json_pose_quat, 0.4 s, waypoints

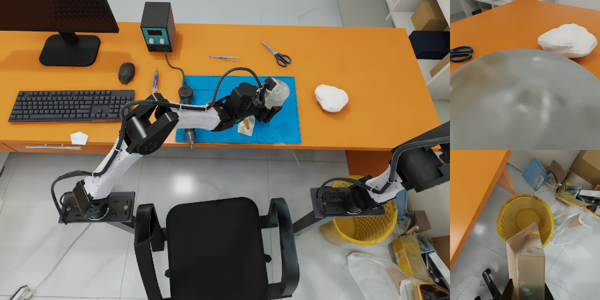R 88 -668 111, 11 -26 -96, -88 -48 2, 19. L 363 -174 63, 50 -79 -36, -85 -53 1, 80. Camera -185 15 841, 42 -2 -91, -2 -100 1
{"right": {"position": [0.088, -0.668, 0.111], "rotation": [0.083, 0.851, -0.505, 0.117], "gripper": 0.019}, "left": {"position": [0.363, -0.174, 0.063], "rotation": [0.276, 0.722, -0.396, 0.496], "gripper": 0.080}}

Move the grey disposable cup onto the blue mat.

{"right": {"position": [0.082, -0.675, 0.097], "rotation": [0.065, 0.851, -0.509, 0.110], "gripper": 0.000}, "left": {"position": [0.363, -0.174, 0.066], "rotation": [0.277, 0.721, -0.394, 0.499], "gripper": 0.078}}
